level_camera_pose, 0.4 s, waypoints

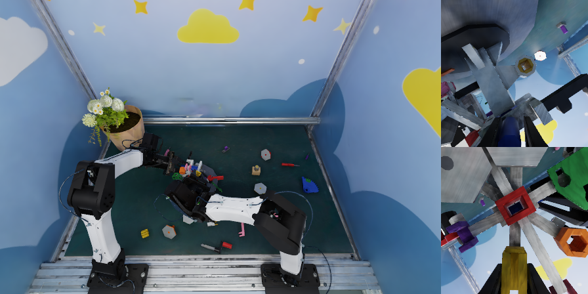R -90 712 447, 2 33 94, -84 -50 20, 22. L -149 771 518, 88 47 8, 17 -46 87, 25. Camera 889, 0 77 63, 100 0 0
R477678362502533594416450520022 L463693379588547508517454587025

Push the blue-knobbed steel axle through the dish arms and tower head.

R477678362502533594416450520000 L457691378587549508517455588024
